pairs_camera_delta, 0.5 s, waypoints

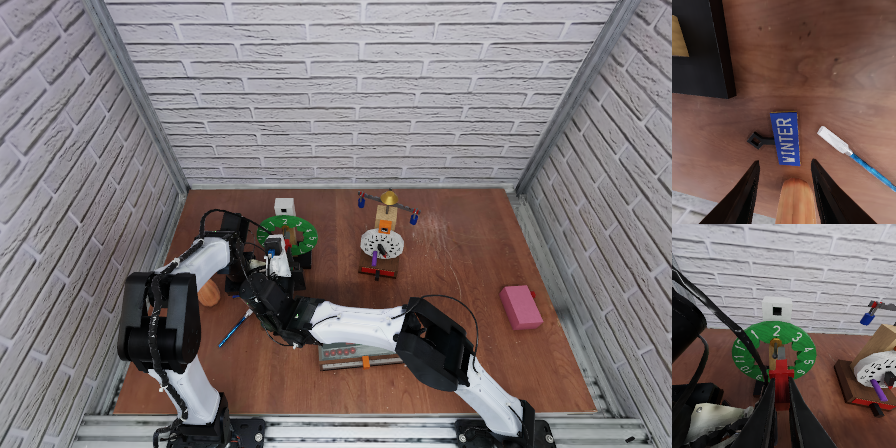R -119 69 840, 0 -67 74, 100 -6 -6, 13. L -237 158 946, 2 47 88, 8 88 -47, 52. Camera 896, 0 -62 -79

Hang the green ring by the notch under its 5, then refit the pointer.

R: position x=+77 y=-8 z=-58 rotation rx=+2.5 ry=-6.5 rz=-0.6 grip=-13 | L: position x=+39 y=-24 z=-2 rotation rx=+21.3 ry=-0.9 rz=-9.5 grip=+1
